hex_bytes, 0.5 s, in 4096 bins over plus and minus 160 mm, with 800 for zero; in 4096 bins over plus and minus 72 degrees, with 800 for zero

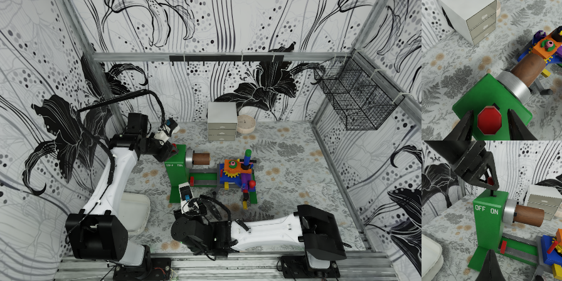R -88 654 315, -31 17 94, 95 -1 32, 0. L -151 629 488, 50 72 48, 70 0 -72, 38. Camera 884, 0 77 64, 100 0 0

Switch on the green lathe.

800800800800800800FFF7FE7FD7FE8008008009BA
